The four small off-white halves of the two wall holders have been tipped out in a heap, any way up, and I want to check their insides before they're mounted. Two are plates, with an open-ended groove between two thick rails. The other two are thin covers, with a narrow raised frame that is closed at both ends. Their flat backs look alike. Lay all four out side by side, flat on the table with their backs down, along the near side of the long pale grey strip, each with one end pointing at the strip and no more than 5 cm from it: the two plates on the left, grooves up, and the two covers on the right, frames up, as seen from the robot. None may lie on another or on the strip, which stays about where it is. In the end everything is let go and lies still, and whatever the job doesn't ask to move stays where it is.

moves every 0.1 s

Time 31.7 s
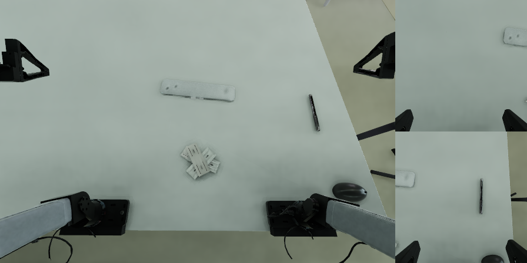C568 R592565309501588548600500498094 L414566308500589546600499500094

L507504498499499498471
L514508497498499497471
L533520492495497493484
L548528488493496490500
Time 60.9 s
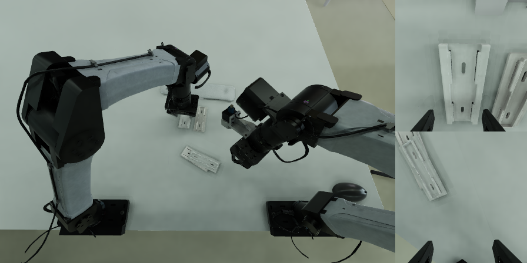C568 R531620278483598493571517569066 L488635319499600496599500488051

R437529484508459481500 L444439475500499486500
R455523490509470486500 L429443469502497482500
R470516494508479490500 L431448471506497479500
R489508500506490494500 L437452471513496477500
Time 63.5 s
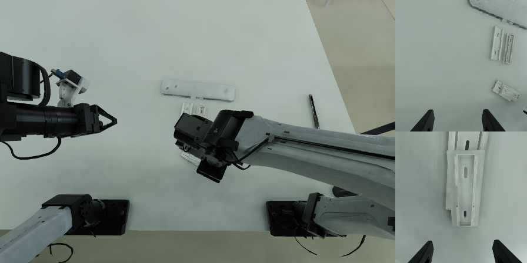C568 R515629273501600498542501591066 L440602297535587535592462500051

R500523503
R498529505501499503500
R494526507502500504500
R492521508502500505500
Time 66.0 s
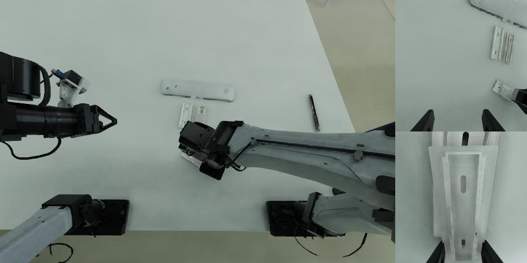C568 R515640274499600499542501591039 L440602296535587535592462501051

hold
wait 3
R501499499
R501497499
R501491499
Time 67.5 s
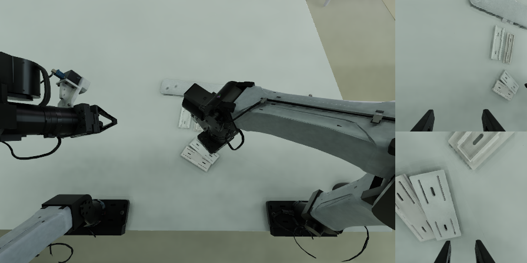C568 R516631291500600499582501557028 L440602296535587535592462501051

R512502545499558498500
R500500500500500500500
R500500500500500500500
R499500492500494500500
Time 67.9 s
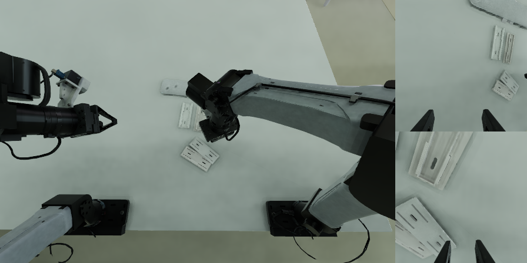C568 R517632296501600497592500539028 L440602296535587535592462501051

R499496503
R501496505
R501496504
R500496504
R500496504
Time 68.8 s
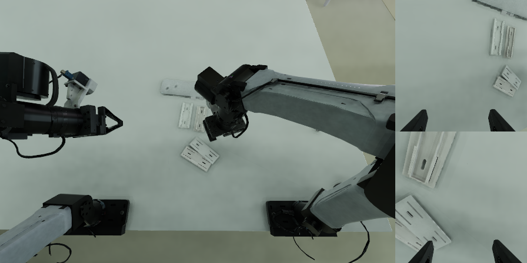C568 R523628298496600497594505533065 L444605295536589529593465492065

R563464492501510517500 L539511493501543514500
R566460492504511521500 L542510494503549515500
R567461489509513521500 L544511494504552515500
R566463488512515521500 L544512493504554515500
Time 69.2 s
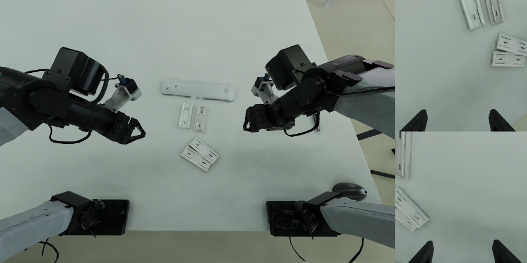C568 R548614299476597509597523513065 L460609293534594510582476448065

R560467488516515518500 L544512492505554514500
R555470490518515516500 L544512492506555513500
R537479491514509511500 L545513492507555512500
R522487493511504508500 L546514492507556512500
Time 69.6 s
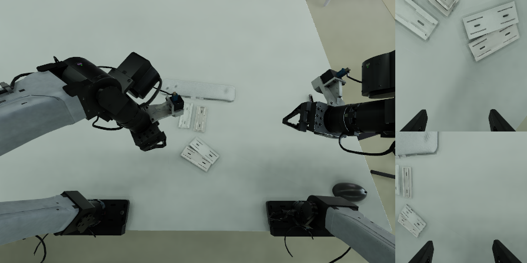C568 R569603297469588535593535495065 L476614290523597497543487411065

R504496495505498505500 L547514492507556511500
R496502495502496504500 L548515492507557511500
R494504497500495503500 L549516491508557510500
R495504497500496502500 L550516490508557510500
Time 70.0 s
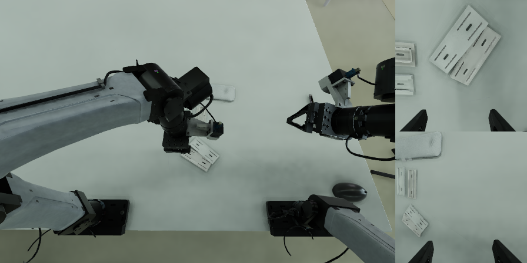C568 R569602297466587537593538497065 L494620287510599494489495401065

R496504498500497502500 L548516490508554508500
R496504498500497501500 L545515491508551508500
R497503498 L531512494506540507500
R498502500 L520508495504530506500
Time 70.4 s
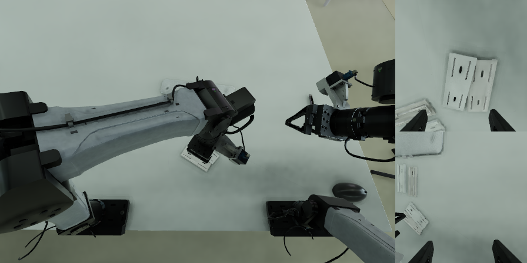C568 R568603296464586535592539498065 L510625284503600499445501416065

L505504497502519505500
L499502498501511504500
L496501498500506503500
L496501498500504503500
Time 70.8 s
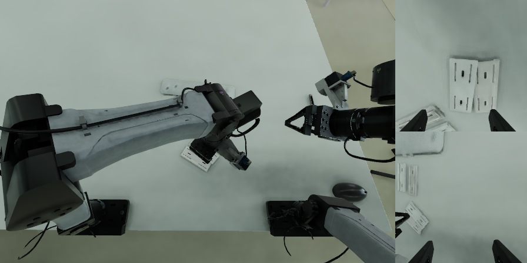C568 R568603296464586535592539499065 L511626285502600500437502423065

L497501497499503503500
L497501497499502503500
L497501497499502502500
L498501498
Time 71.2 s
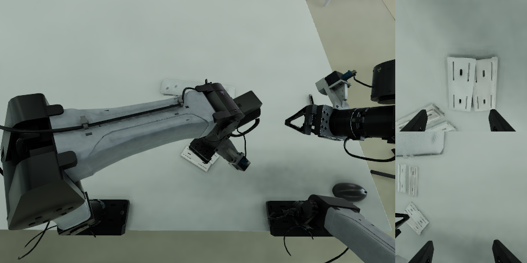C568 R568603296464586536592539499065 L511626285500600500435500424065

L499501498
L499501498
hold
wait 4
L504506497498500501500
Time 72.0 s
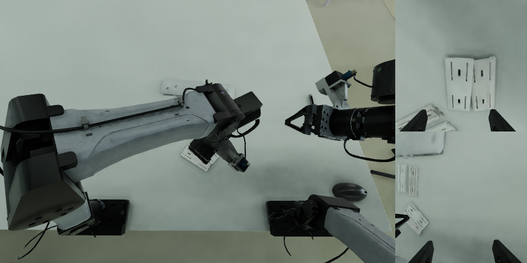C568 R568603296464586536592539499065 L511626284500600500435500424065

L509510493496500502500
L515519489493501503500
L520523485491501503500
L516523486492500501500
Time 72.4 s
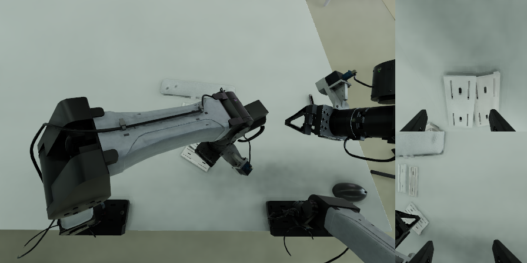C568 R568603296464586536592539499065 L515633282495600495433493426065

L509521488493499500500
L504516492495498499500
L504515495497497498500
L502515495497497499500
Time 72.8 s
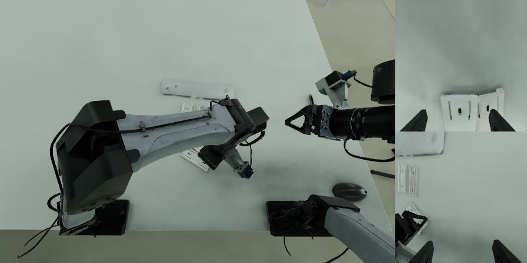C568 R568603296464586536592539499065 L516637280494600492432490427065

L501514495498497499500
L502509495498498499500
L502506496498498498500
L502503497498498498500
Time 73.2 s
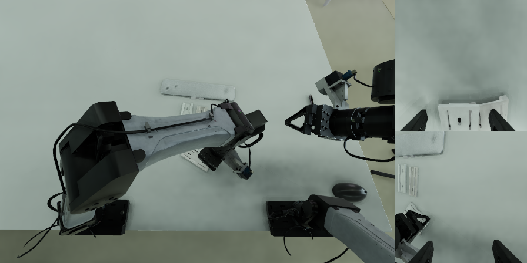C568 R568603296464586536592539499065 L516640280494600492433490427065

L501503497498498499500
L501502496498498499500
L501502496498498499500
L500502497
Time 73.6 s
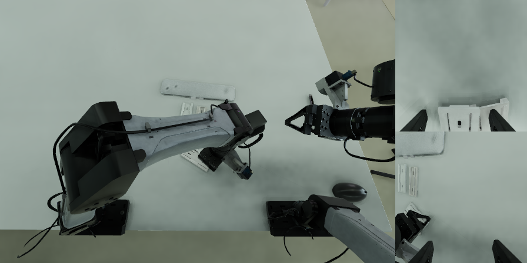C568 R568603296464586536592539499065 L516640279495599491433490426065

L500501498
hold
hold
hold
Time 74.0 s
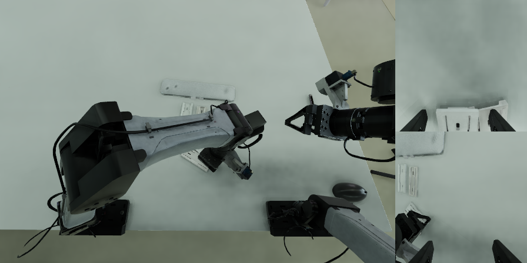C568 R568603296464586536592539499065 L516640279495599491434490426065

L500500499499500500462
L500500500499500500462
L501500501500500499479
L501501502501500500489
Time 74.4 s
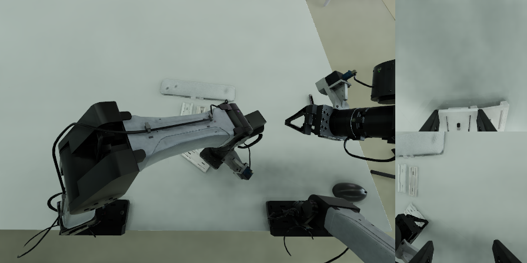C568 R568603296464586536592539499065 L516640278495599490434489426039

L501501502501500500489
L500501502501500500489
L500501502
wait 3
L500499501
L500498501
L500491501
L499485501
L499471503500495497490
L499458505500489494490
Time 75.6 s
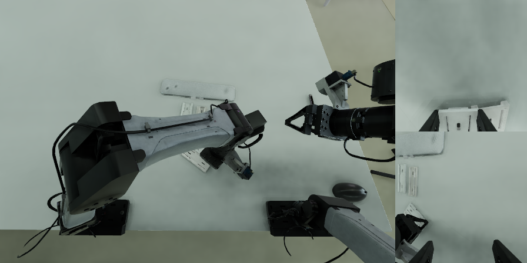C568 R568603296464586536592539499065 L516640278495599490435489425039

L498454509498476486490
L497452514497464478490
R496499501504501502500 L494457517494455473490
R491499502508501504500 L499463519493452469490
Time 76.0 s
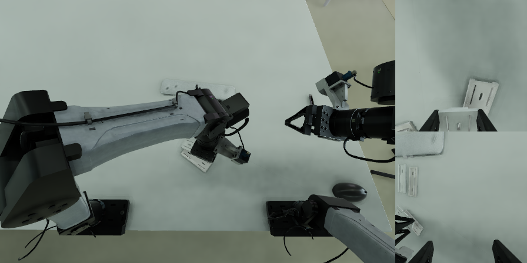C568 R568603296464586537592539499065 L511630282515598489462495407039

R479497505519502512500 L507466520490452466490
R467494510528501518500 L511464522489453464490
R456489515532498526500 L514460525487454461490
R449482521533495532500 L514456527486456460490
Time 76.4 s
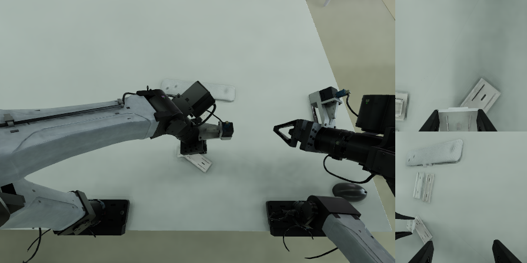C568 R559607294453569554585552508065 L507627287545589493508488401039

R447476524527491536500 L514453528483458458490
R445473523521488537500 L514450530481461456490
R445468522514484537500 L512447532478464455490
R444467519509481536500 L509443534476468453490
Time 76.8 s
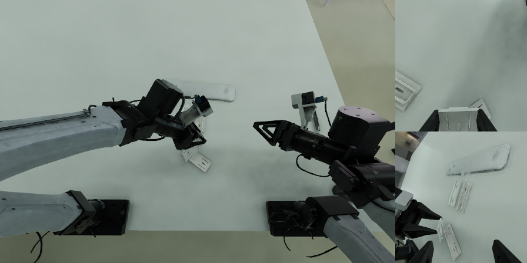C568 R544607298428543555562575522065 L506622294573568503541460418039

R445467516504478534500 L508438535474474452490
R444466512502476532500 L505434535473478452490
R445466510502473530500 L503431534473486453490
R446464508503471528500 L500434532473493455490
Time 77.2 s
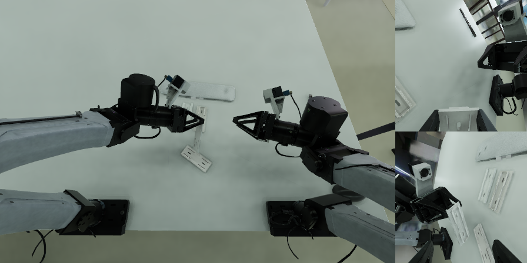C568 R527608301409526533533592520065 L504611306593536511536422449039

R450462508506471525500 L497441528477501461490
R453459507510471523500 L495444523481507466490
R465463503512476518500 L496448514489509474490
R475471499511481514500 L498452509496509480490
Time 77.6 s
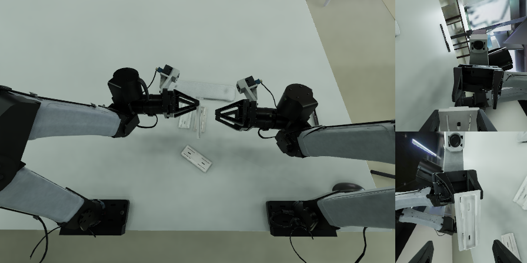C568 R514603304401507510509597524065 L502604313599510506512404473039

R487477497510488509500 L500458504503507487490
R493483497508493506500 L501467502506505491490
R497488498506496504500 L500476503506503494490
R497492500505497502500 L500481504506501496490
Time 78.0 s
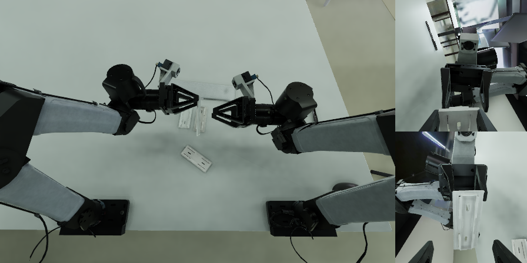C568 R512600303400501503502596528065 L502599313600503501504403475039

R497495501504498502500 L500483505506500496490
R498496501504498501500 L500484506507500497490
R498497501503499501500 L500486505506500497490
R499498501 L499491504504500498490
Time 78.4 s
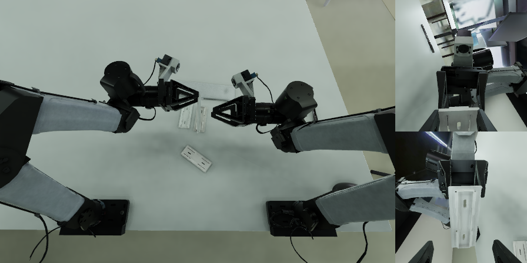C568 R511598303400500502500595531065 L502595314600501501501404471039

L499495501
hold
hold
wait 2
R497500500500500501500
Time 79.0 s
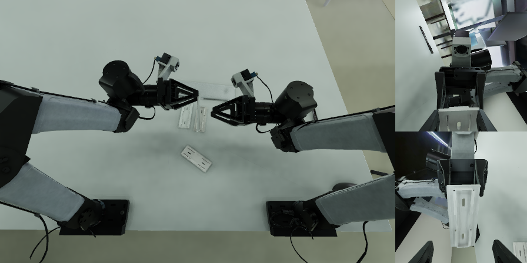C568 R511598303400500501500595532065 L502595314600500501500405469040

R494500501500501502500
R487499501500502504500
R482497503500503506500
R481495504501503505500
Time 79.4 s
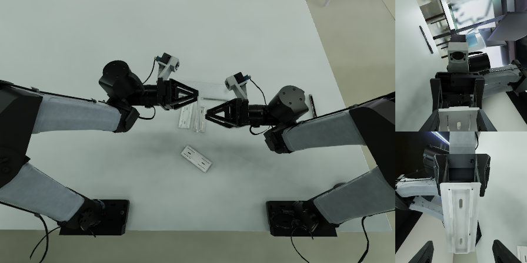C568 R506600302400497499497595531065 L502595314600500501500405469040

R482493506501504504500
R488492507501504503500
R491494507501504502500
R496498506499504501500
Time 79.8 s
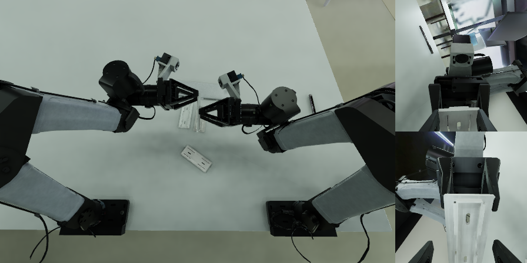C568 R502598302400494500495594533065 L502595314600500501500405469040

R499500505499504500500
R500500504499503500500
R501500504499503500500
R501501504
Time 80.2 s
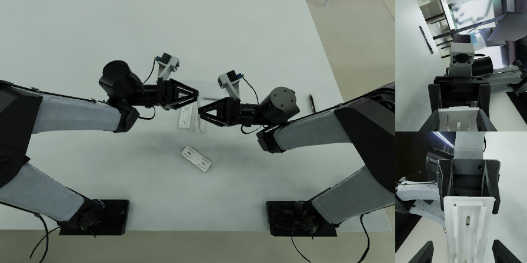C568 R502598303400494501495594533065 L502595314600500501500405469040

R501501504
R501501503
hold
hold
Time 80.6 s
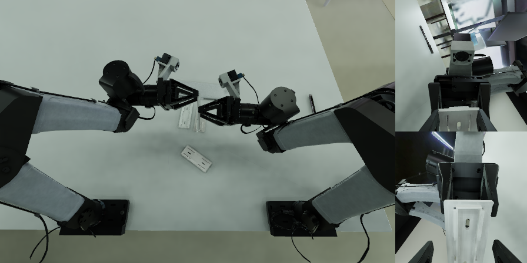C568 R502598304400494503495594533065 L502595314600500501500405470040

hold
hold
hold
R500502499499500500462
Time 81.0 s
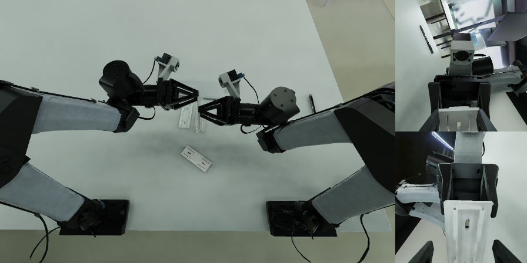C568 R502598304400494503495594533057 L502595314600500501500405470040

R499503500499500500462
R499503500499500500479
R500501500500500500489
R500501500500500500489
R500501500500500500489
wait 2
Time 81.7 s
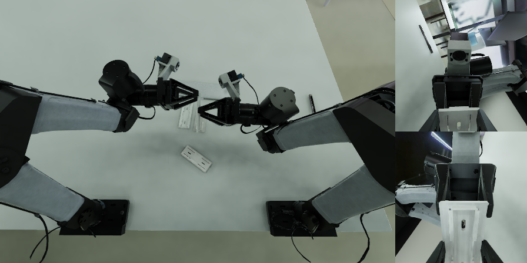C568 R502598304400494503496595532039 L502594314600500500500405470040

hold
hold
L500501499501500500527
L500501499501500500527
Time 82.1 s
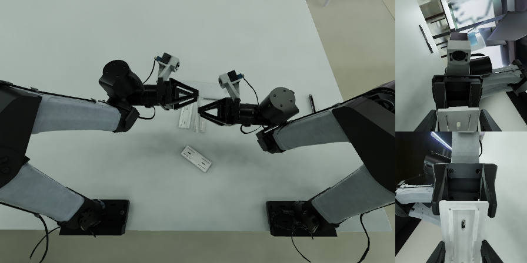C568 R502599304400494503496595532039 L502594314600500500500405470055

L500500500501500500519
L500500500
hold
hold
L492501499
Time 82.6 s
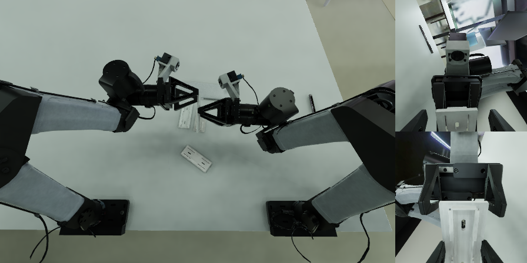C568 R502599304400494503496595532039 L502594314600500500500405469065

L484501500
R506500500499501499490 L465502497498494503500
R513502500 L451503492496490505500
R514508503492507494490 L448505485496482510500
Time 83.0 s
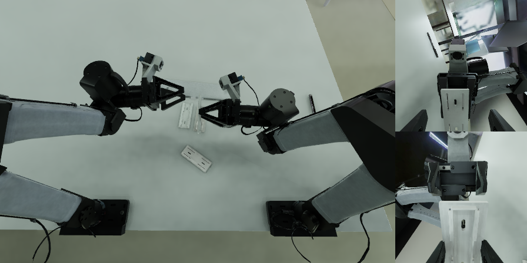C568 R503601304400496505498596529039 L490593315599502511506405469065

R514511507487513490490 L452510483496477514500
R512515510484518485490 L456518482497474519500
R512522514483521480490 L455526485497472523500
R513532516482521475490 L452534488496473528500
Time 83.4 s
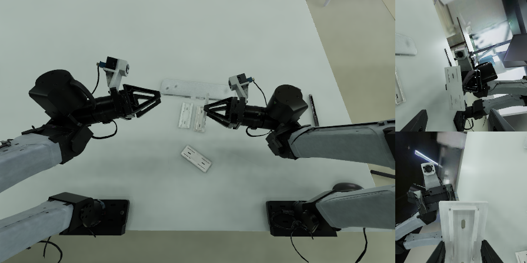C568 R507602307403510521513598517039 L475589309592513537527410466065

R515540515481521471490 L450539487494474531500
R514541514481518467490 L449542485491477535500
R515538514483515465490 L448543482488479537500
R517536513483512461490 L447540480483484540500
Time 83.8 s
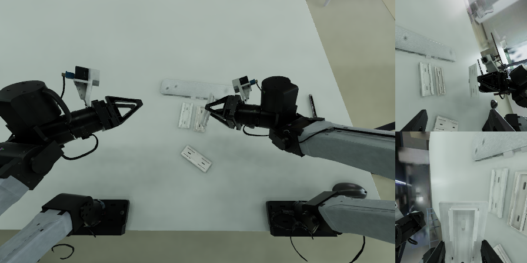C568 R510611312415541534543590496039 L461593305572538558560424476065

R520537509482509458490 L446534478479488542500
R522537505481504455490 L448532476472494541500
R524542502479501452490 L450533472466499539500
R527546497476497448490 L460532472467502531500
